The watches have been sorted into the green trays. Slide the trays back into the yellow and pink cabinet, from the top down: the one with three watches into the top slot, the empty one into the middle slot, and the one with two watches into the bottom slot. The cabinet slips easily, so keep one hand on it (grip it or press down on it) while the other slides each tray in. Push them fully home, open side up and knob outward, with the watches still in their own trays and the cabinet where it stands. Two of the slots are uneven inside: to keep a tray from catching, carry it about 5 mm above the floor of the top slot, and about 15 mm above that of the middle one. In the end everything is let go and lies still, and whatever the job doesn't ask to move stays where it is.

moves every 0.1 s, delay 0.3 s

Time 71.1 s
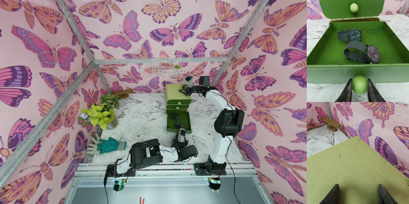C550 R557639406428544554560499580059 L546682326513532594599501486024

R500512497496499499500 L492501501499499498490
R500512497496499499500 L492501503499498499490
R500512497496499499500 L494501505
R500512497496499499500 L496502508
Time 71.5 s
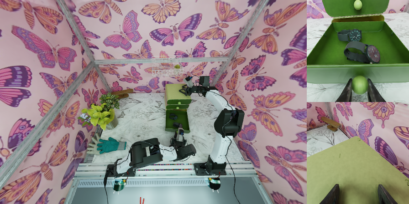C550 R557639406428544554560499580059 L544684327512533594599502487024

R500512497496499499500 L497502511
R499512497496499499500 L498502514
R499512497496499499500 L498502514
R500512497496499499500 L498504514
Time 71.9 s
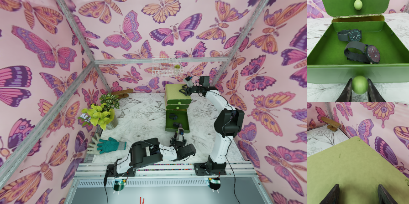C550 R557639406428544554560499580059 L544684327512533594599502487024

R500512497496499499500 L498504513
R500512497496499499500 L499504512500498501490
R500512497496499499500 L500504512500497500490
R500512497496499499500 L500503512
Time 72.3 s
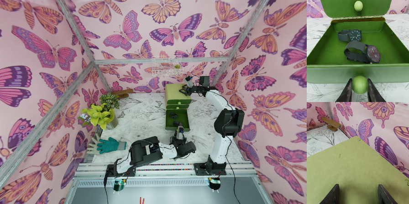C550 R557639406428544554560499580059 L545683330511533594599501488024

R500512497496499499500 L499504508
R500512497496499499500 L497504505
R500512497496499499500 L497505503
R500512497496499499500 L497505503
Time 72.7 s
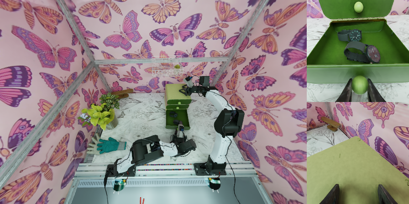C550 R557639406428544554560499580059 L546683333510533594599500489024

R500512497496499499500 L497504503
R500512497496499499500 L497504503
R500512497496499499500 L497504502
R500512497496499499500 L497504502
R500512497496499499500 L497503502
R499512497496499499500 L497502502
R499512497496499499500 L498501502
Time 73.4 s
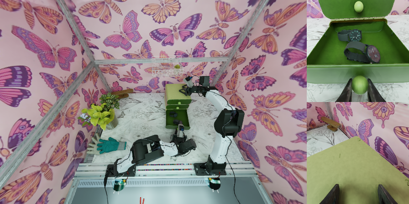C550 R557639406428544554560499580059 L546684334510533594599500490024

R500512497496499499500 L498501501
R500512497496499499500 L498501501
R500512497496499499500 L498501501
R500512497496499499500 L498501501
R500512497496499499500 L498501501
R500512497496499499500 L498501500
R500512497496499499500 L498501500
R500512497496499499500 L498500500
R500512497496499499500 L498500500
R500512497496499499500 L498500500
R500512497496499499500 L499501503500499501490
R500512497496499499500 L500502505500499503490
R500512497496499499500 L501503509500497503490
R500512497496499499500 L503503513500495504490
R500512497496499499500 L506501516500493504490
R500512497496499499500 L507498517500493503490
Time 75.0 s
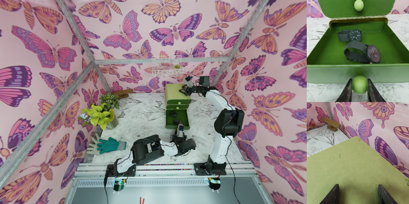C550 R557639406428544554560499580059 L546685335509534594599501490024

R499512497496499499500 L511496521500495503490
R499512497496499499500 L514495524500498502490
R500512497496499499500 L513495532501500501490
R500512497496499499500 L512494536501503501490
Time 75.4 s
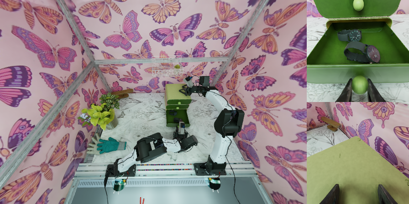C550 R557639406428544554560499580059 L549685341503534594600502496024

R500512497496499499500 L510494540500504501490
R500512497496499499500 L509494543500504501490
R500512497496499499500 L509494531500504501490
R500512497496499499500 L508495529500504501490
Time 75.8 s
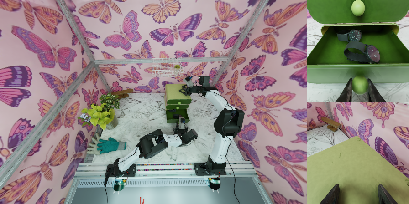C550 R557639406428544554560499580059 L550686351500534594600502500024

R500512497496499499500 L507495526500504501490
R500512497496499499500 L508496522500503501490
R500512497496499499500 L507497521500503501490
R500512497496499499500 L507498518
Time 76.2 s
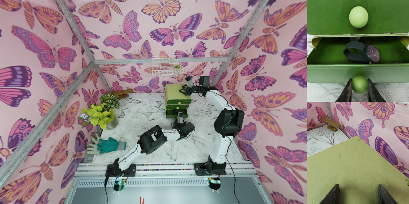C550 R556639406428544554560499580059 L550686363500534594600502500024

R500512497496499499500 L506498514
R500512497496499499500 L506498513500502501490
R500512497496499499500 L506499512
R500512497496499499500 L506499511
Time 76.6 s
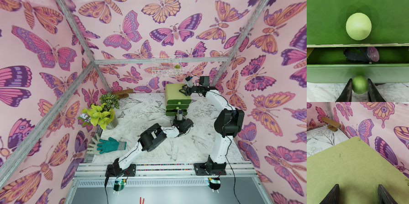C550 R556639406428544554560499580059 L550686369499534594600502500024

R500512497496499499500 L505500510
R500512497496499499500 L504500509
R500512497496499499500 L504500508
R500512497496499499500 L504500508500502501490
